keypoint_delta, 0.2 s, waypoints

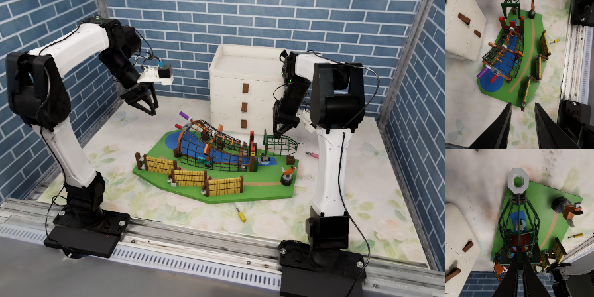R 175 567 808, -25 97 2, -4 1 -100, 7. L -201 455 774, 49 87 -3, -4 -1 -100, 36. Camera 704, 0 62 79, 100 0 0

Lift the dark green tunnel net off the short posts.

R543500494499499491499498504 L500499500499501497500501506
